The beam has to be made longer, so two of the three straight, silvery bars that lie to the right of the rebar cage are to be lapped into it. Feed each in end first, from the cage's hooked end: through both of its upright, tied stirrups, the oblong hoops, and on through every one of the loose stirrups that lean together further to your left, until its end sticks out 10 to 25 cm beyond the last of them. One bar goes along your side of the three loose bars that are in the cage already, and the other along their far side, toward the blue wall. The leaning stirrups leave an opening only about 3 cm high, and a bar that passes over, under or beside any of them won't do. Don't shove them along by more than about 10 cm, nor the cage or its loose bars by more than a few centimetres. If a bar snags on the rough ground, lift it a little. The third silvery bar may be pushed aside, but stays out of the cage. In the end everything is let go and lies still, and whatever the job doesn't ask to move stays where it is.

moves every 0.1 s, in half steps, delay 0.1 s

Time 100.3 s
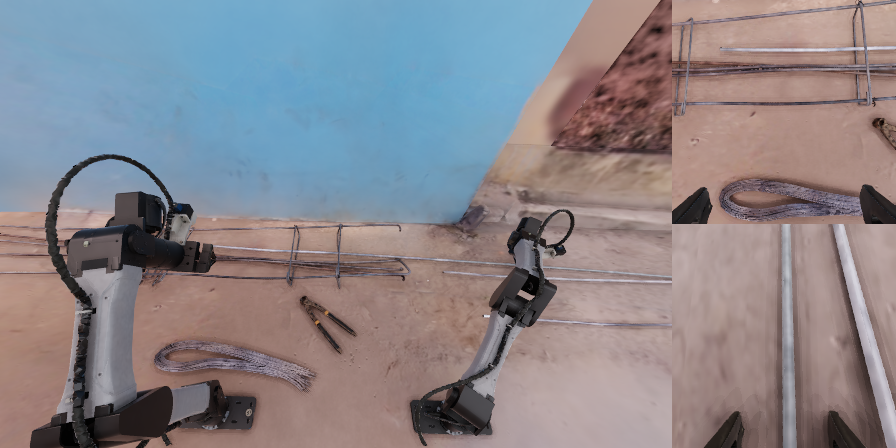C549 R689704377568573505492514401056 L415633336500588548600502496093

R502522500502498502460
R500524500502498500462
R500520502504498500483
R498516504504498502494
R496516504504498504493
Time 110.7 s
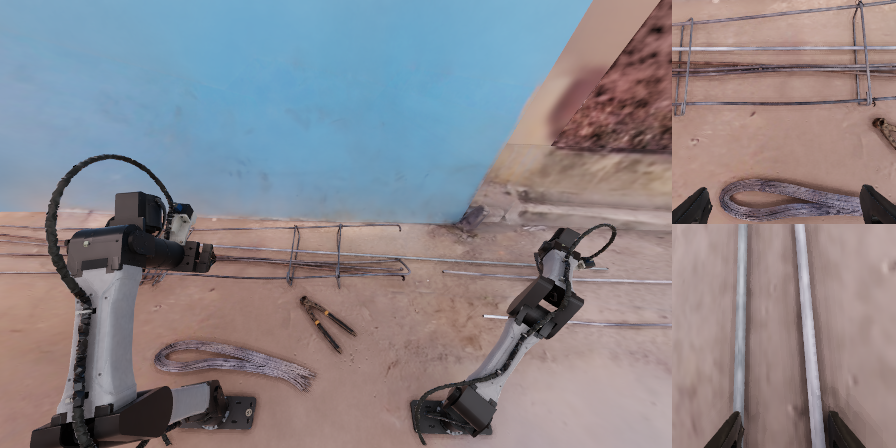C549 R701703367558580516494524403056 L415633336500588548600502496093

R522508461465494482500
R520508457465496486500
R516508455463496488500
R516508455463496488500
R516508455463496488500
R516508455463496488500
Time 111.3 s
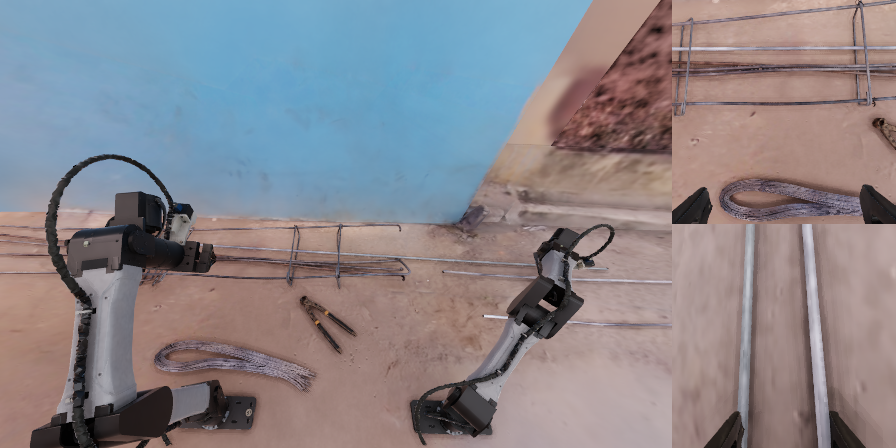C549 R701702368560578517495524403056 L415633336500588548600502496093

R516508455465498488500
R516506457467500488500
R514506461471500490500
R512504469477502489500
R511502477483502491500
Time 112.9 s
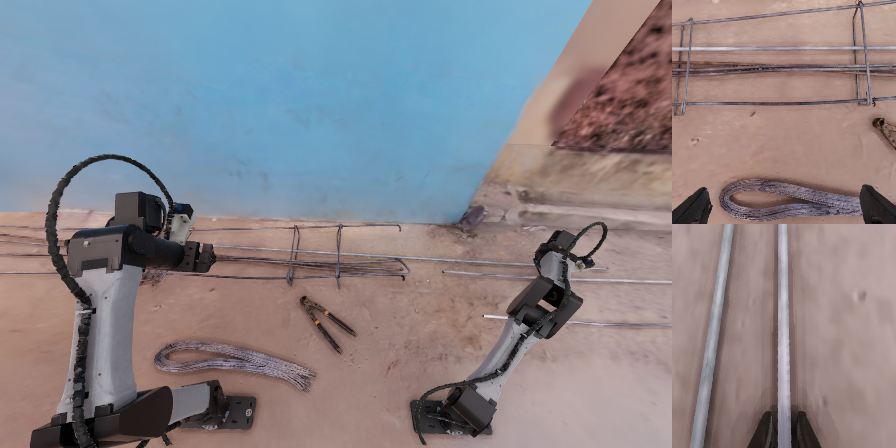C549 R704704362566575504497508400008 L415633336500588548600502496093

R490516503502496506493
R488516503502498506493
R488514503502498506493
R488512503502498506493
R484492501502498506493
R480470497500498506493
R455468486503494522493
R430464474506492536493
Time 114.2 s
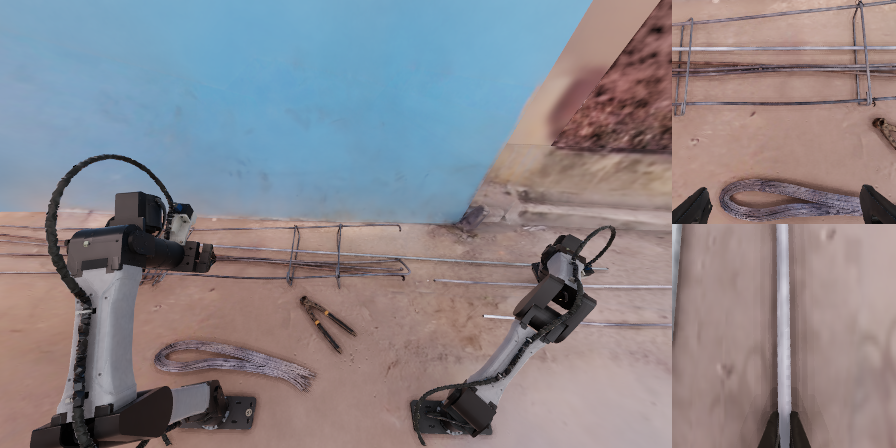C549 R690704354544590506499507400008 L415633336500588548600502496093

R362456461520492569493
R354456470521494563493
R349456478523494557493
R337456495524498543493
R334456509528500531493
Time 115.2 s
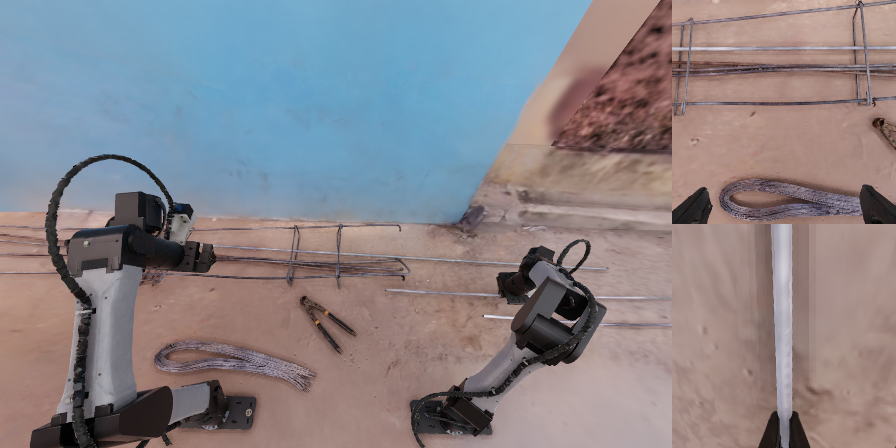C549 R641704346512597519498520402008 L415633336500588548600502496093

R353458562540506508493
R355460556538506508493
R359460550534506506493
R364462539526504507493
R368464531522504507493
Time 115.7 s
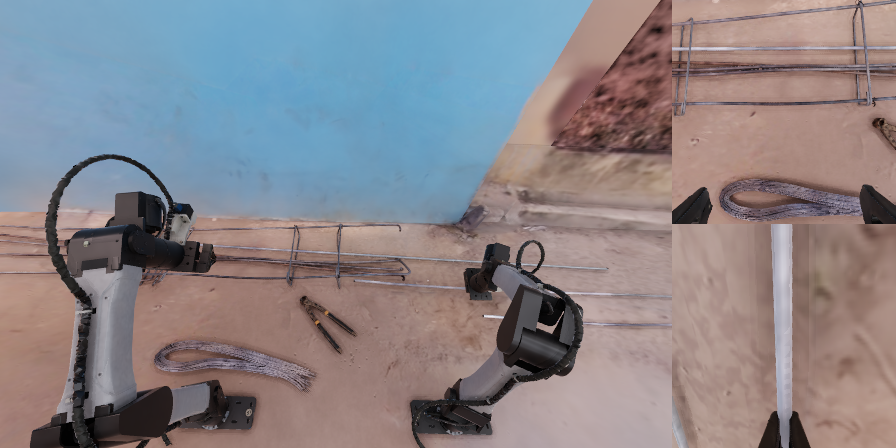C549 R615704352513594530495531405008 L415633336500588548600502496093

R363466524518504507493
R357468516516504505493
R358472510514504505493
R366474505512504505493
R394480504510504505493
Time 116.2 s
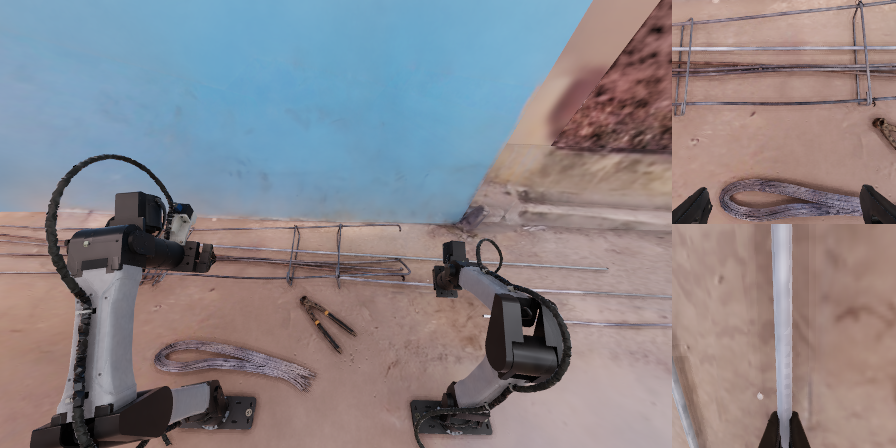C549 R589703355513593533495534406008 L415633336500588548600502496093

R414488503510504505493
R446502501508504506493
R468514500506504506493
R480510501506502506493
R484506501504502508494
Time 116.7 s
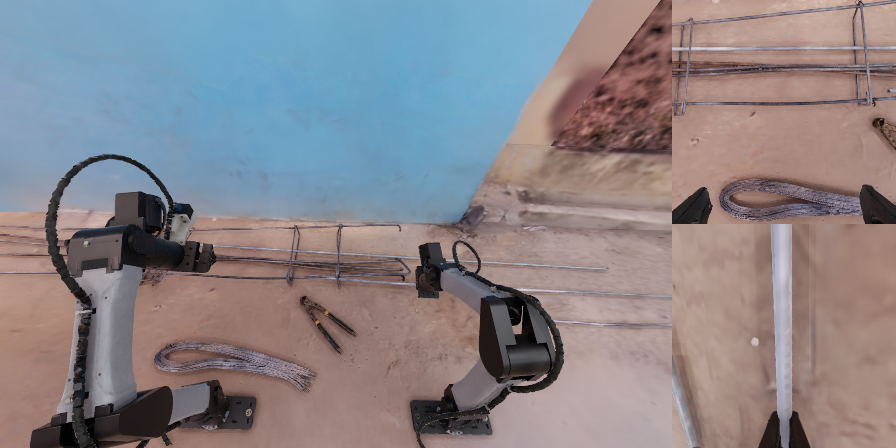C549 R580705355515592536495537407008 L415633336500588548600502496093

R484498499504502508494
R484494499505502510494
R484496497503502510494
R484496497503502510494
R484496495500502508494
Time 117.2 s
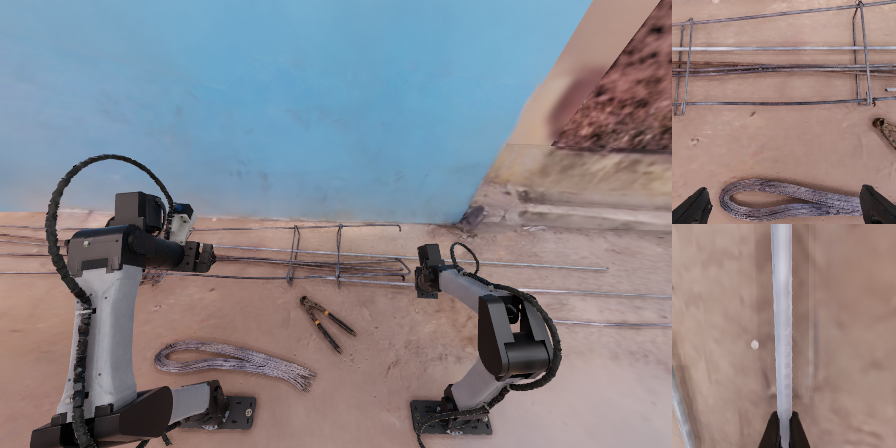C549 R580706356515592537495538408008 L415633336500588548600502496093

R486494495500502508494
R486494495500502508494
R488494497500502508494
R490496497500502508494
R492498496500500506494
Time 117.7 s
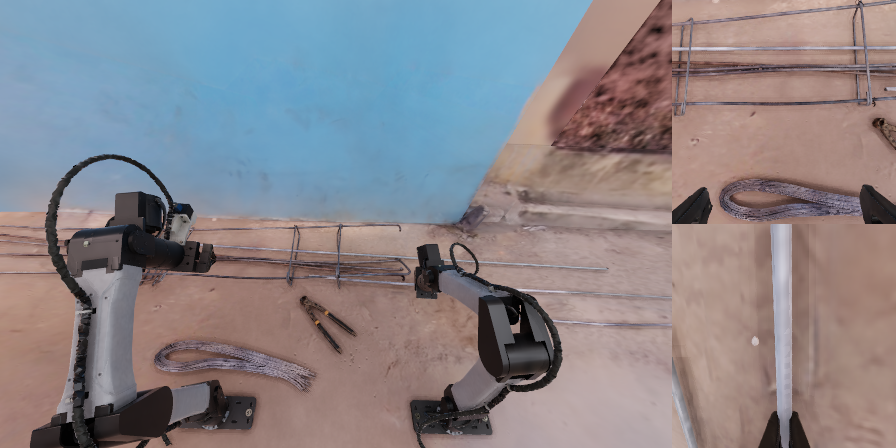C549 R579705356515592538494539408008 L415633336500588548600502496093

R492500496
R494502496
R494504496
R496504498
R496502498
R496502498
R496502500
hold
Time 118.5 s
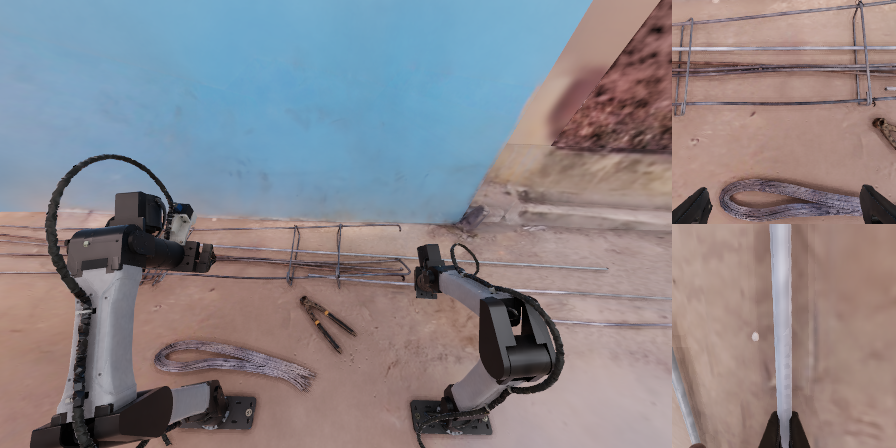C549 R579705355513592538494539408008 L415633336500588548600502496093

hold
hold
hold
hold
hold
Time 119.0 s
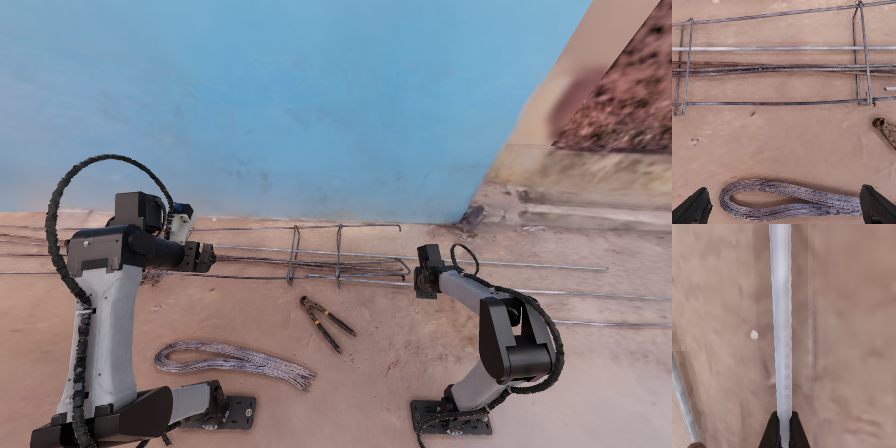C549 R579705355513592538494539408008 L415633336500588548600502496093

hold
hold
R502498500500500500540
R502494500500502500540
R532466502500498492537
R571434510503496482511
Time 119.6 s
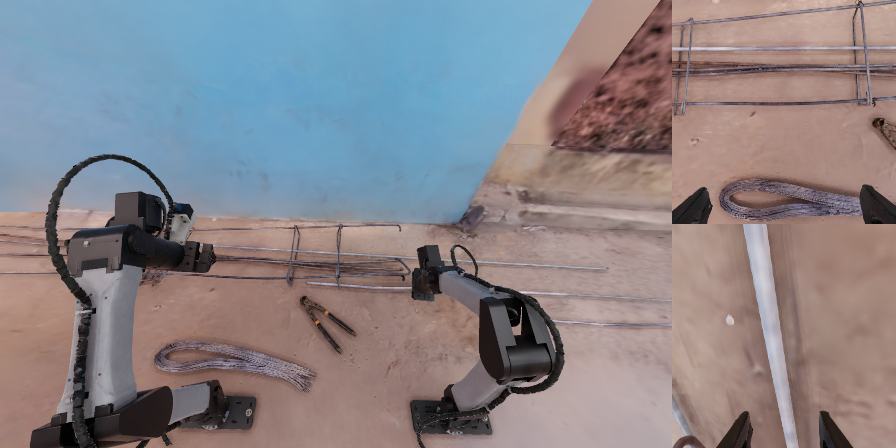C549 R574707352503594533487533407050 L415633336500588548600502496093

R621430515503494474506
R659430521502492468500
R679450516498486464500
R679466508490482462500
R678478504486478463500
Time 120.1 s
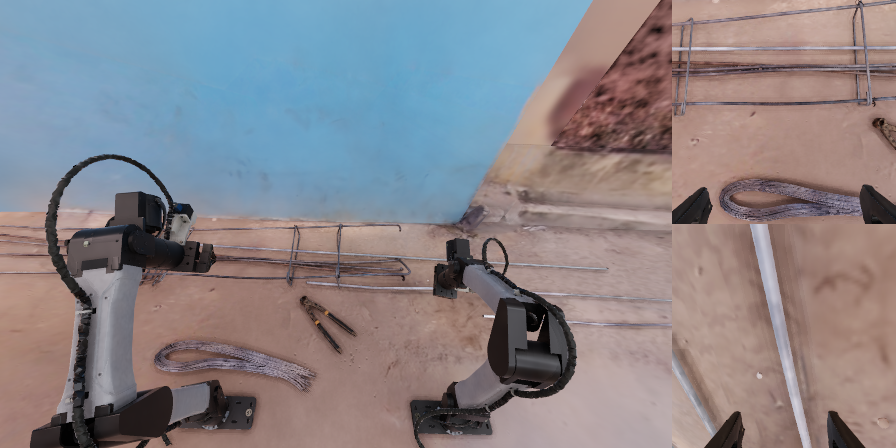C549 R597699353506595530479531407055 L415633336500588548600502496093

R676486500482478461500
R680486498482476461500
R682484496480476461500
R684484496480476461500
R686484492478478463500
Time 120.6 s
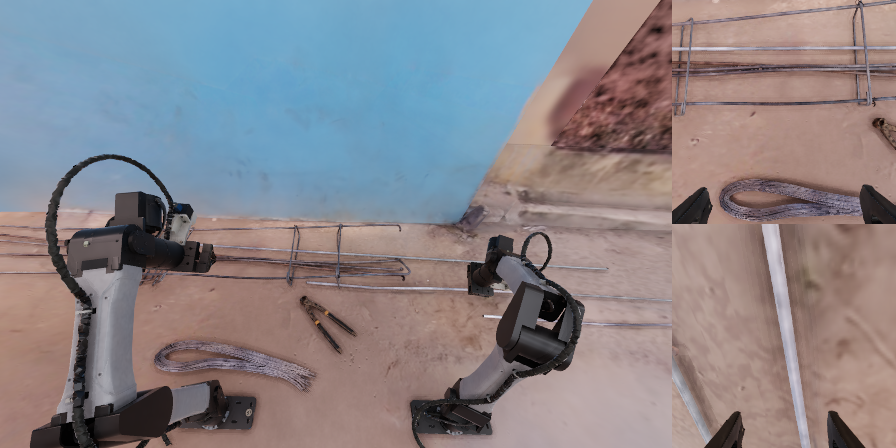C549 R626699353510597523481524405055 L415633336500588548600502496093

R686486488474478463500
R687486484472478461500
R687486478470478462500
R687488472466480462500
R689488468464482462500
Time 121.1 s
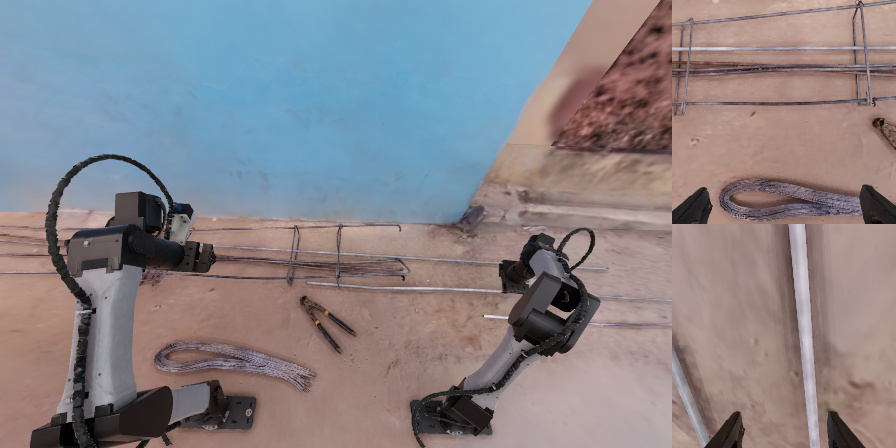C549 R656699354515597517484520403055 L415633336500588548600502496093

R688488464462482464500
R670496461464482468500
R650504458464482470500
R600512454467484476500
R564516456469484478500
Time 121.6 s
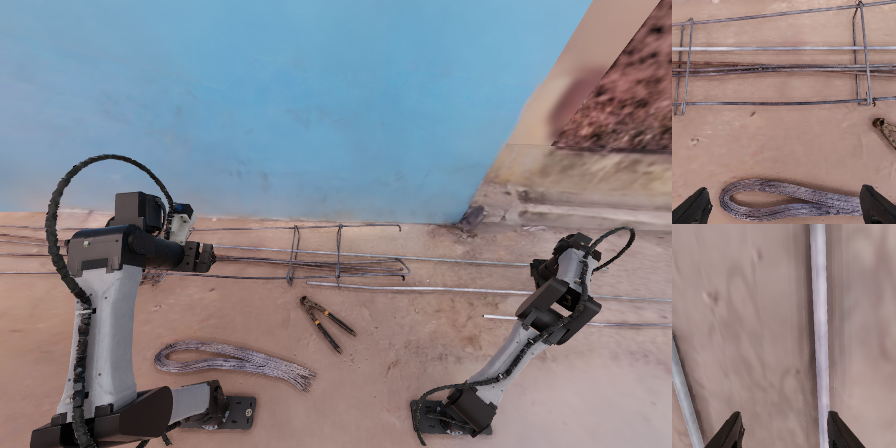C549 R683701354522597512486515402055 L415633336500588548600502496093

R540514460471484480500
R540510470477484477500
R543504474479486475500
R547498475480486473500
R551486481482486471500
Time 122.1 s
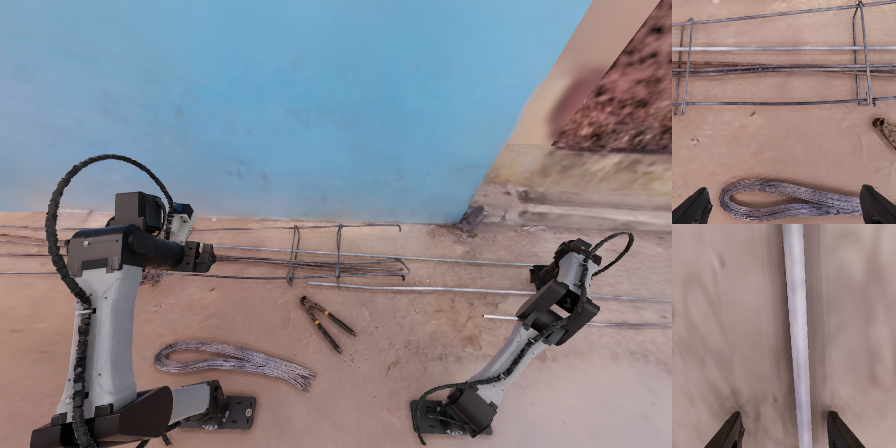C549 R682706351519598508487510401055 L415633336500588548600502496093

R551488481482486473500
R551486479482488473500
R551486481482488473500
R547488481482488473500
R539488484485490477500
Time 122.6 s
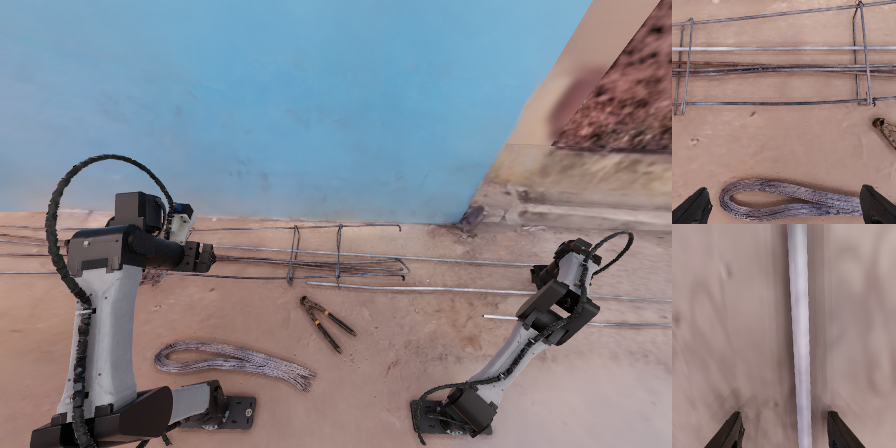C549 R684705351523597507490509401055 L415633336500588548600502496093

R531490484487492483500
R521494485487496489500
R513496487492498492500
R505498490494500496500
R497504490
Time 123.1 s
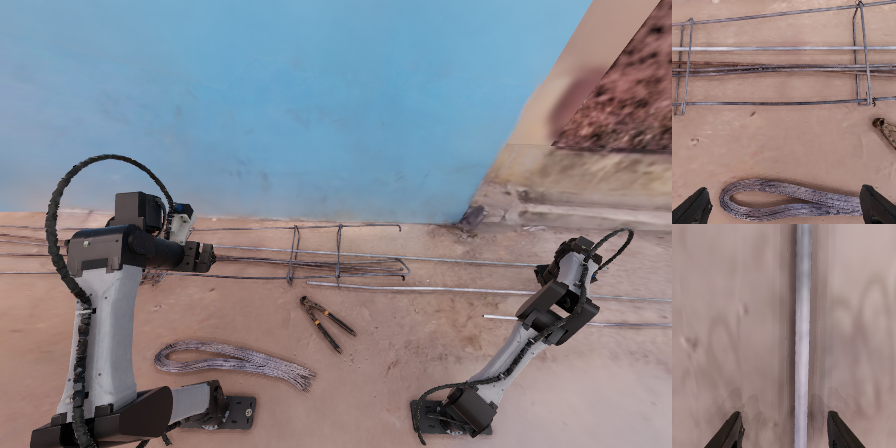C549 R688703350531595503495505400055 L415633336500588548600502496093

R496504494
R496504496
R494504496
R494504496
R494504496
R496502498
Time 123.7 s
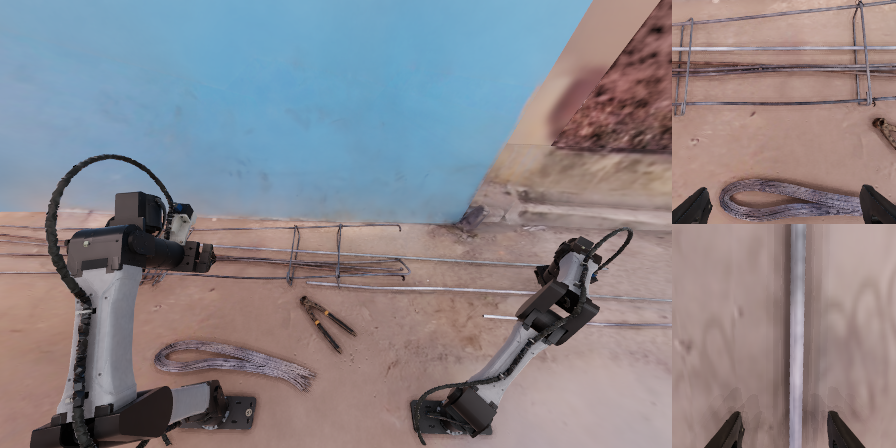C549 R688704349531595502495503400055 L415633336500588548600502496093

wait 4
R500496502
R500498502
R502498502
R500498504
R500498504
R500498504
hold
R502504500502500500460
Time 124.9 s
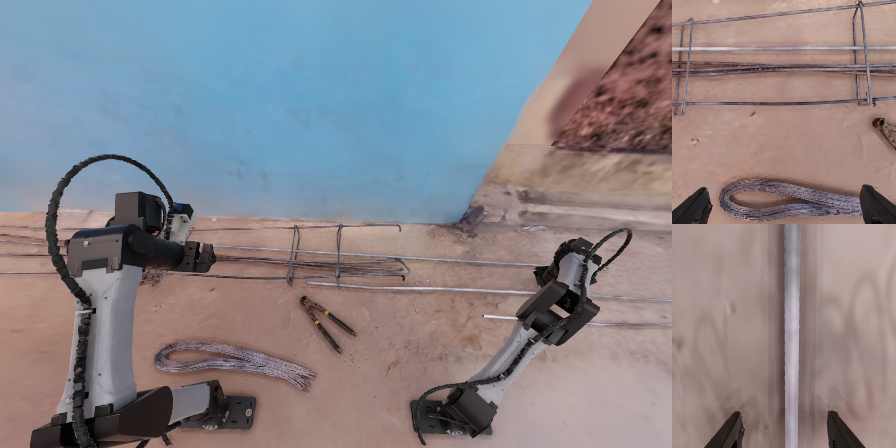C549 R688704349530595501495503400055 L415633336500588548600502496093

R502512496502500500460
R502514496500500498463
R502508498502500498483
R500498504502500496493
R500500504502500498493
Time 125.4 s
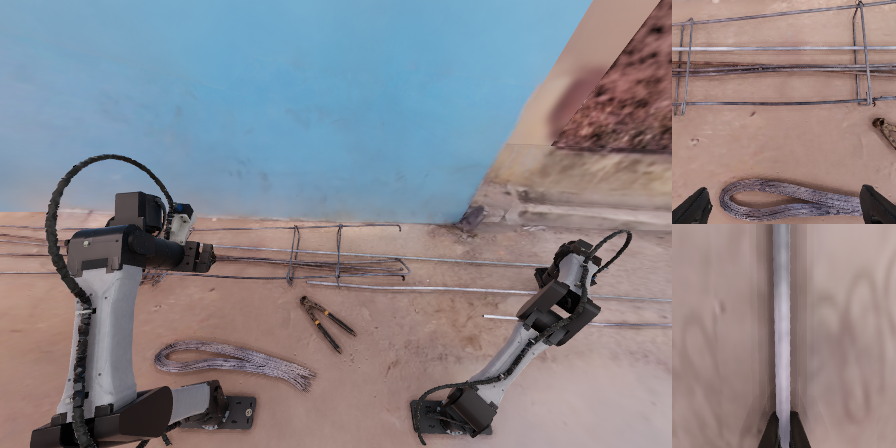C549 R687705348529596501494503400008 L415633336500588548600502496093

R498498504502500498493
R498496504
R496476502502500496493
R494456502500500492493
R472448504502500500493
R452440503502502508493
R428442506503502520493
R406442511506502530493
R391442514508504536493
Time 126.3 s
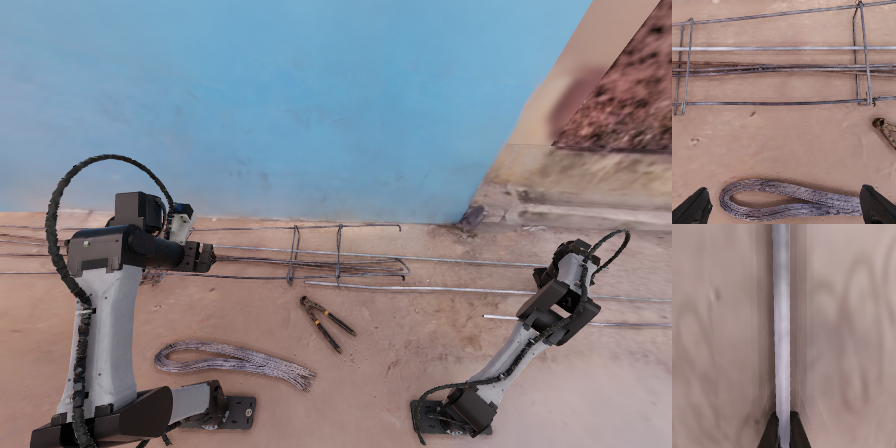C549 R683706348524597499494500400008 L415633336500588548600502496093

R387442518510504540493
R373442517512504529493
R361442516511504521493
R348444512511504513493
R353444520513504509493
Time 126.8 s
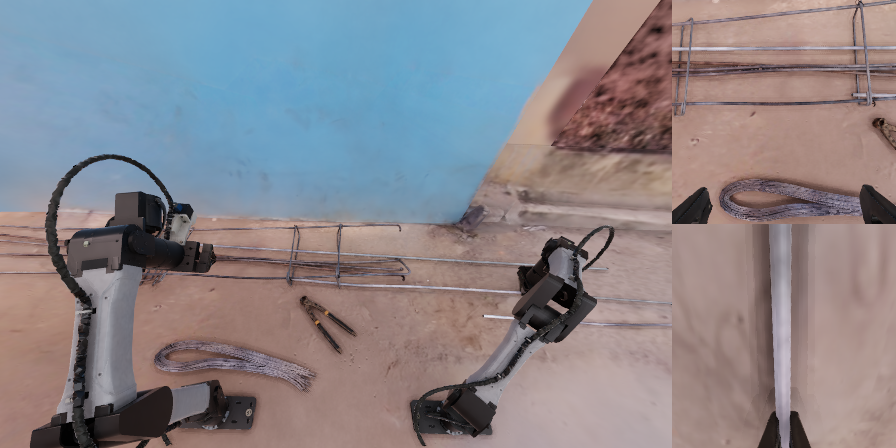C549 R662706347509600496493496400008 L415633336500588548600502496093

R367444527516506503493
R377446529518506499493
R375446525518506499493
R371446523518506497493
R365446521518506497493
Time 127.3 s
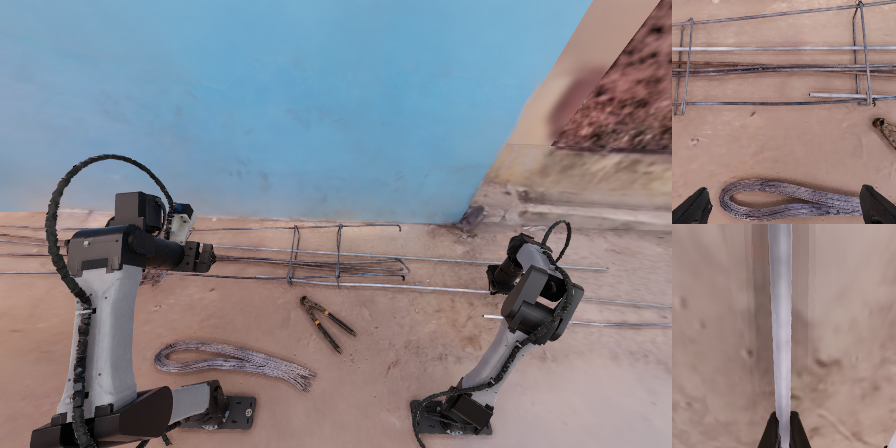C549 R636705348507600496492496400008 L415633336500588548600502496093

R361448522516506497493
R361450524516506497493
R363454522516508495493
R365456519516508495493
R367456515514510493493
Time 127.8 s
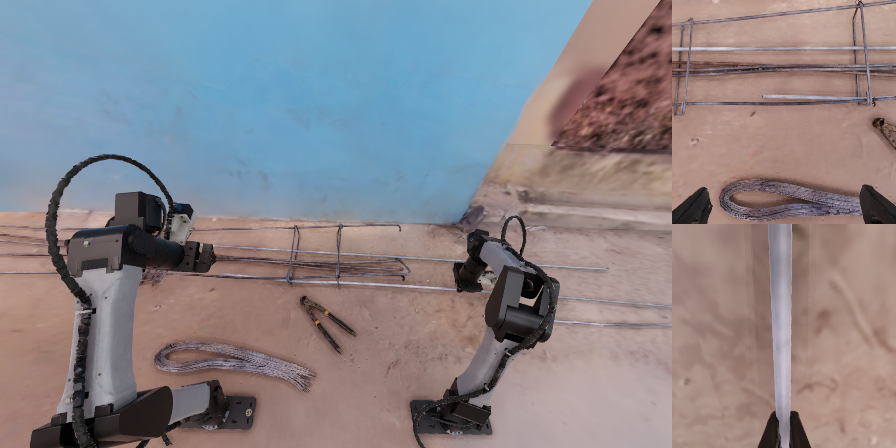C549 R606704351505600497494498400008 L415633336500588548600502496093

R373460513514510493493
R380462511512510493493
R404466507512510493493
R424468506512510493493
R458480502510510493493
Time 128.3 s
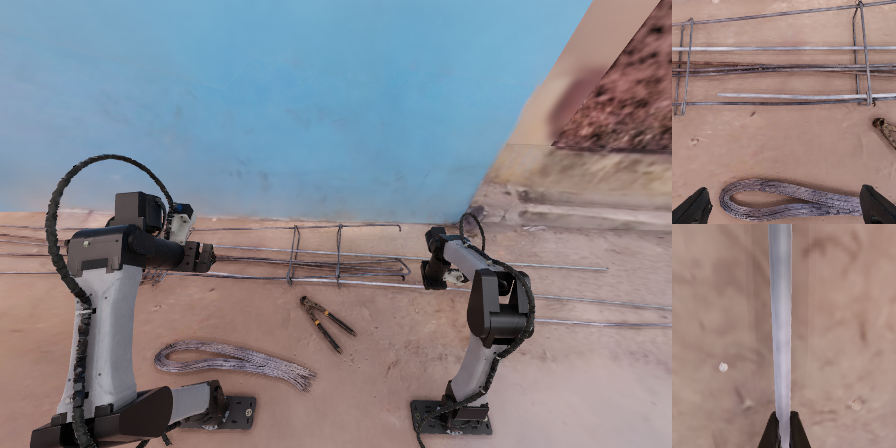C549 R581704352505600499493499400008 L415633336500588548600502496093

R482492501510508493493
R498490502508508494493
R502484502508506494493
R504482502506506494493
R504482498506506494493
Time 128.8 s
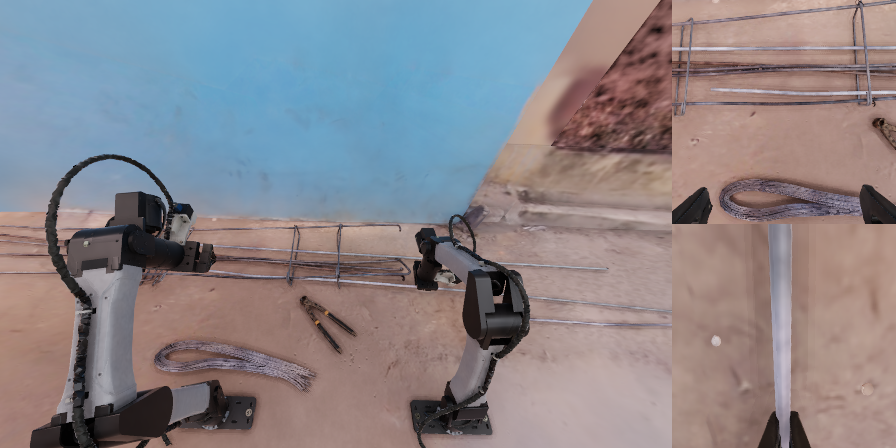C549 R578705353506600501491502400008 L415633336500588548600502496093

R504482498504504494493
R504482496504504494493
R504484496504504494493
R506484496502504496493
R508484498502504496493
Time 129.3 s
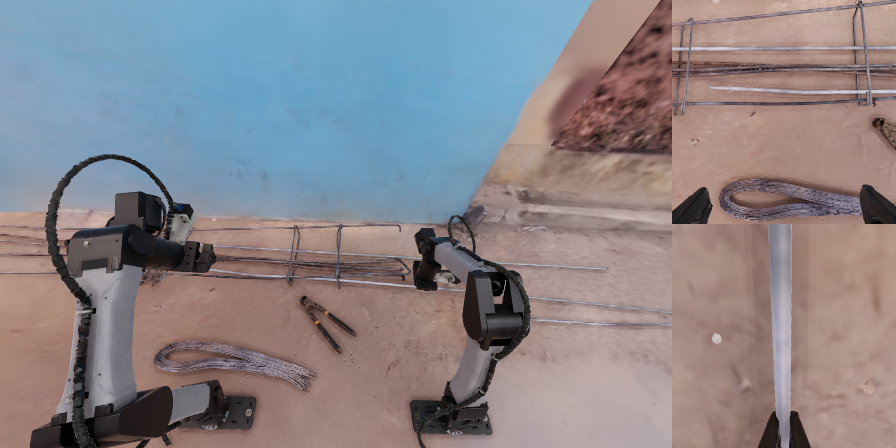C549 R577705352506600502491502400008 L415633336500588548600502496093

R510484499502504496493
R510486499502504496493
R508488500
R508494500
R508498500
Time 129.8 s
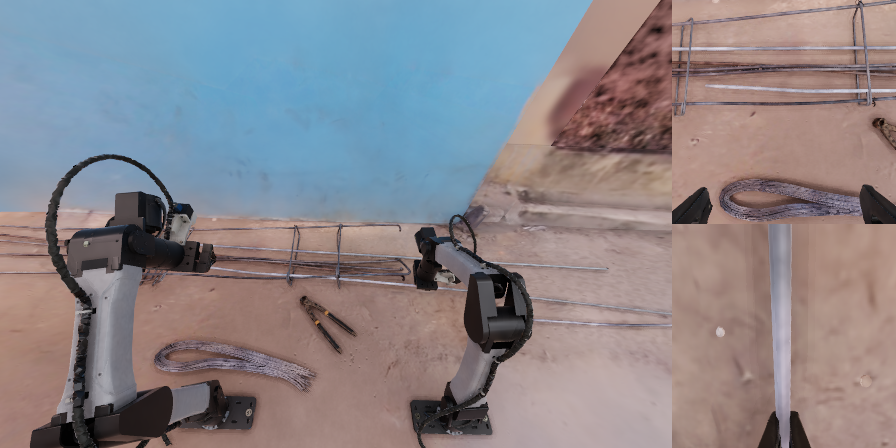C549 R577704352507600503490503401008 L415633336500588548600502496093

R506500502
R506500504
R504498506
R504498506
R504500504
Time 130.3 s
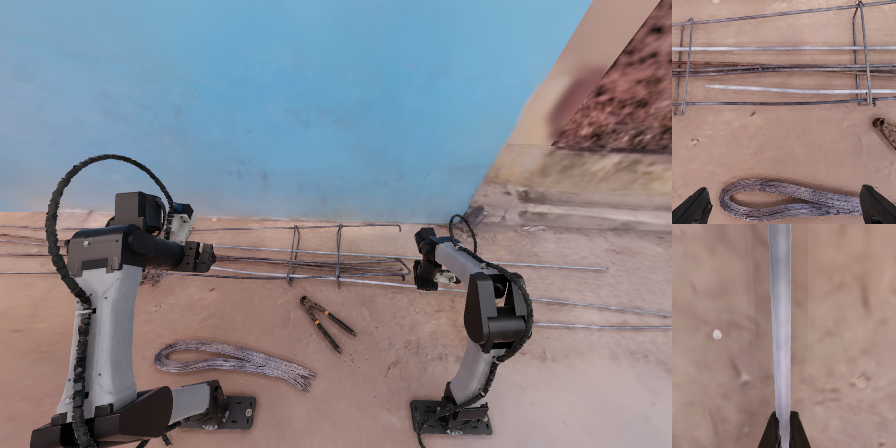C549 R578703352508600502490503401008 L415633336500588548600502496093

hold
R502504500
R500504500
hold
hold
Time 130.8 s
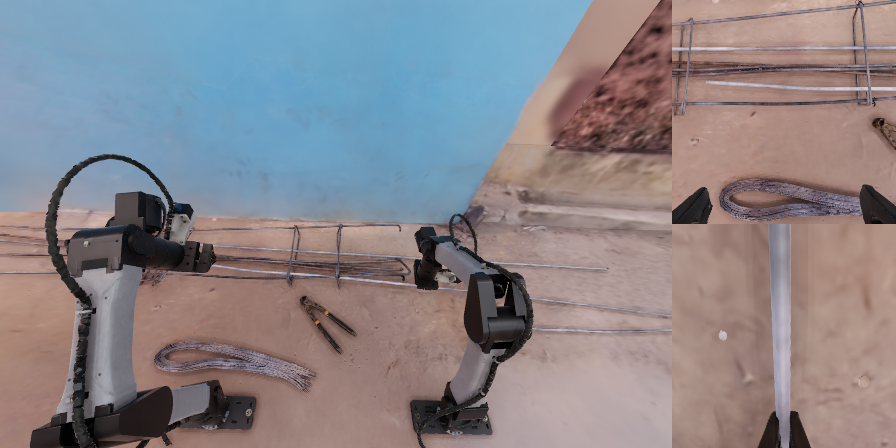C549 R578703353508600503489504401008 L415633336500588548600502496093

hold
hold
hold
hold
hold
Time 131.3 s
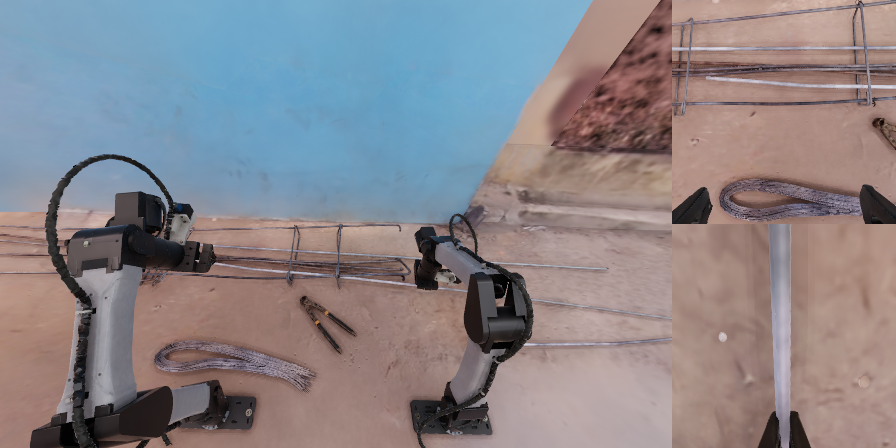C549 R578703353509600503488504401008 L415633336500588548600502496093

hold
hold
hold
hold
R498496500500496500540
R498488500500496500540
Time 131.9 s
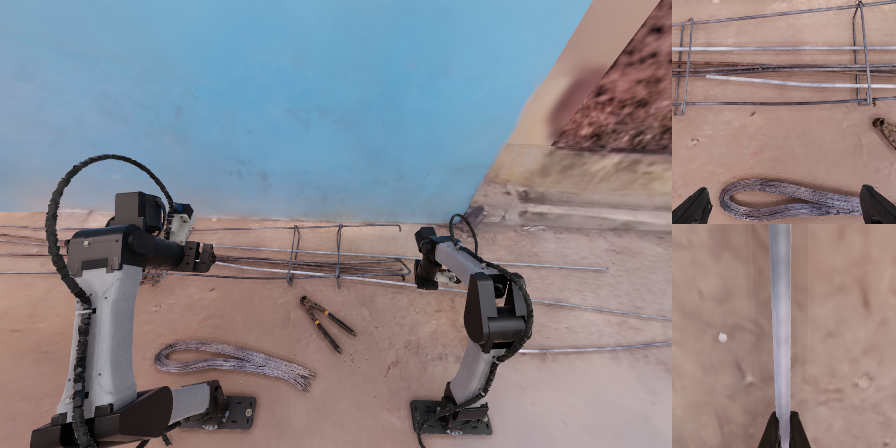C549 R579703353510599503488504401019 L415633336500588548600502496093

R526472497500496502537
R549460489498496506511
R589468479496496506506
R611482476496492506500
R619500471494488506500
